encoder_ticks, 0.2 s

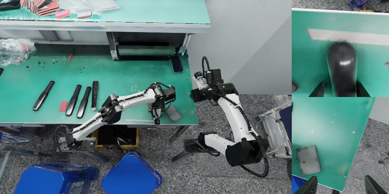R joints 8 63 59 -61 -5 -11, 248 -317 177, 40 14 -91, 33 -94 1, 64. L joints -65 151 140 -78 -1 111, 215 -95 13, 3 0 -100, -6 100 0, 44. Camera -168 -17 951, 45 -2 -89, 0 -100 2
2135,2769,2721,1354,1995,1927,64,1306,3768,3639,1162,2033,3315,44

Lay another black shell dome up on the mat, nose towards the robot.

2138,2771,2724,1351,1995,1926,64,1301,3753,3656,1134,2043,3313,44
